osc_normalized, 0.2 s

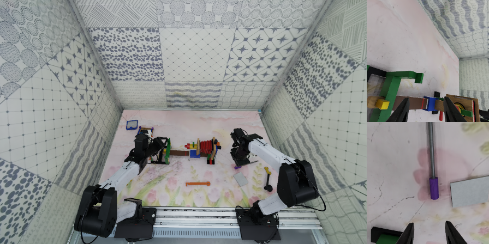R 265 -244 77, 2 -5 -100, -97 -24 -1, 39. L 354 184 154, 72 -50 -48, 14 -58 81, 45. Camera -95 65 906, 62 1 -78, 1 -100 0

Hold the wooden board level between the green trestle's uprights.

[-0.042, -0.004, -0.025, -0.050, 0.013, 0.031, 0.12, 0.133, 0.230, -0.097, 0.363, 0.034, -0.074, -0.04]
